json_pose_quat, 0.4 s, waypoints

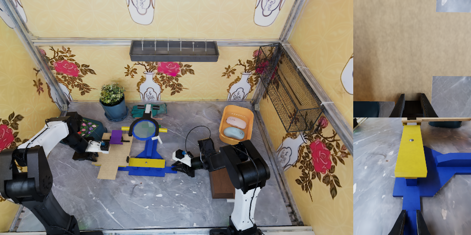R 294 -73 35, 6 89 -45, 100 -6 0, 14. L 317 283 94, -2 -29 -96, -100 6 0, 22. Camera -133 -62 902, 64 -2 -76, -2 -100 1
{"right": {"position": [0.294, -0.073, 0.035], "rotation": [0.358, -0.621, -0.582, -0.383], "gripper": 0.014}, "left": {"position": [0.317, 0.283, 0.094], "rotation": [0.107, 0.676, -0.721, 0.102], "gripper": 0.022}}

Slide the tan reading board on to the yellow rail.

{"right": {"position": [0.294, -0.072, 0.035], "gripper": 0.005}, "left": {"position": [0.317, 0.283, 0.084], "rotation": [0.108, 0.676, -0.722, 0.101], "gripper": 0.011}}
